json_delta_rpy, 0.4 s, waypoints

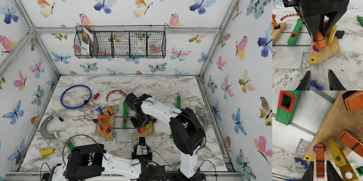R 263 -85 80, 0 0 -100, 48 -88 0, 25. L 164 -89 70, 92 -1 -40, 0 -100 1, 33. Camera -122 -60 883, 63 0 -78, 0 -100 0

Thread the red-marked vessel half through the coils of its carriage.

{"right": {"position": {"x": 8.5, "y": -17.9, "z": 46.2}, "rotation": {"roll": 1.4, "pitch": -1.0, "yaw": -1.2}, "grip": 0.27}, "left": {"position": {"x": 19.8, "y": 6.4, "z": 18.2}, "rotation": {"roll": -2.6, "pitch": 2.5, "yaw": 3.6}, "grip": 0.62}}
